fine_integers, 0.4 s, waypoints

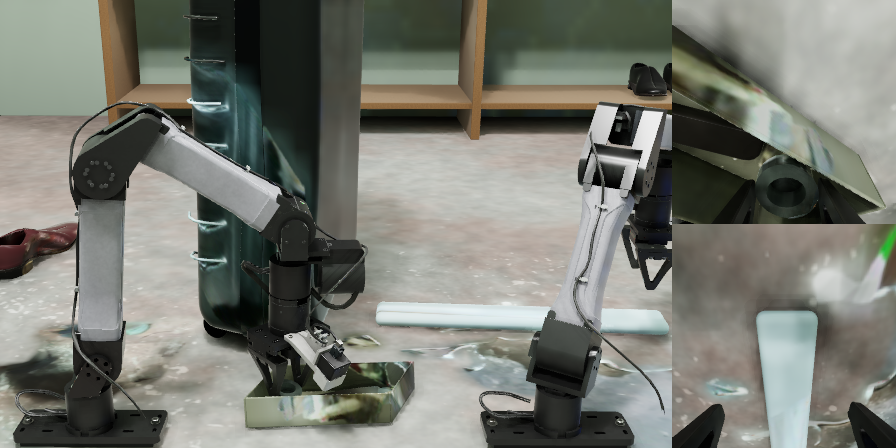R 343 -547 106, -1 1 -100, -100 8 1, 92. L 51 53 50, 1 4 -100, -67 74 2, 45. Camera -1019 -22 663, 94 0 -33, 1 -100 0
34253,-54668,10558,-21256,23101,163,9171,5111,5263,5018,-11135,29152,536,4510

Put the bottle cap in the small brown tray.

34247,-54679,10567,-21254,23108,133,9200,4919,5303,4254,-10755,29434,397,3500
